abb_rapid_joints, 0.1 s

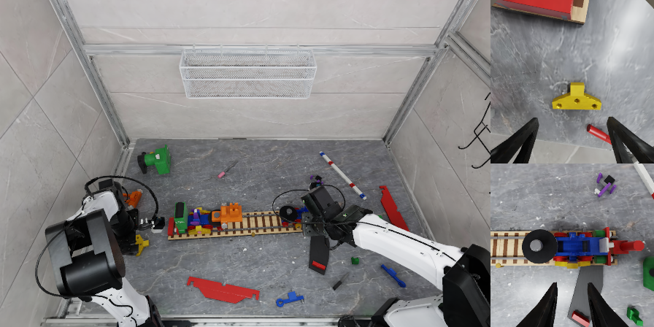R joints 36 81 49 -31 16 28, 291 -151 109, 51 4 -86, 7 -100 0, 39. L joints 23 96 57 -49 -1 100, 264 419 42, 2 1 -100, -97 -22 -2, 90. Camera -120 65 888, 64 -1 -77, 0 -100 1
T_ROB_R: MoveAbsJ [36.2,80.5,48.7,-31.1,15.6,27.7], vmax, fine, tool0;
T_ROB_R: g_MoveTo 39.1;
T_ROB_L: MoveAbsJ [23.2,96.3,56.6,-48.6,-0.7,99.8], vmax, fine, tool0;
T_ROB_L: g_MoveTo 89.6;

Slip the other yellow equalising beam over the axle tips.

T_ROB_R: g_MoveTo 39.9;
T_ROB_L: MoveAbsJ [22.4,98.4,54.2,-44.9,-1.1,99.5], vmax, fine, tool0;
